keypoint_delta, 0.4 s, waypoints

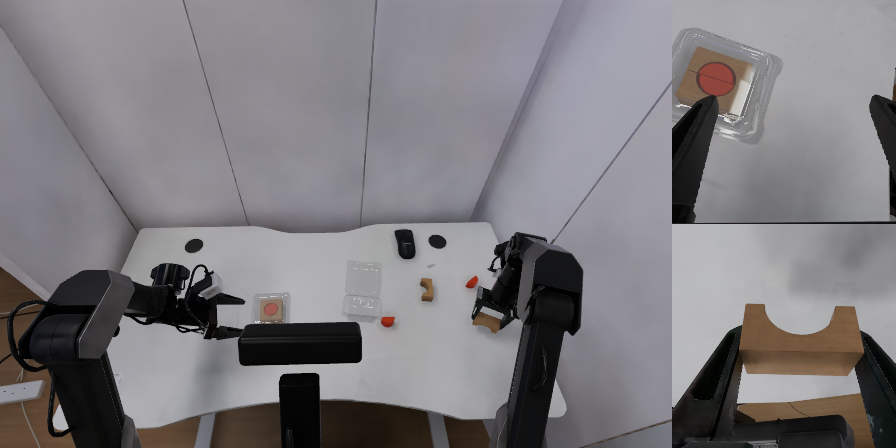R 390 835 394, -12 97 -20, 91 3 -42, 59. L -227 758 369, 85 50 16, 31 -23 -92, 88. Camera 891, 0 75 66, 100 0 0

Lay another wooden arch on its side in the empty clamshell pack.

R382476462523492601518504626 L500500500501499496499501504
